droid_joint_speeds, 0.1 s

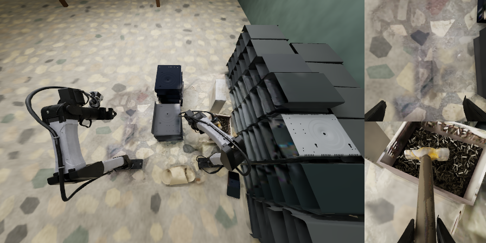R joints 32 86 63 -75 38 109, 246 -276 143, 24 -57 -79, -95 -30 -8, 24. L joints 12 77 98 -85 5 12, 273 358 309, 46 1 -89, 0 -100 -1, 92. Camera -25 -86 853, 41 -1 -91, -2 -100 1

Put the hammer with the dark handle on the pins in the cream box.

[-0.02, 0.03, -0.09, 0.18, 0.00, -0.02, 1.00, 0.00, 0.00, 0.00, 0.00, 0.00, 0.00, 0.00]
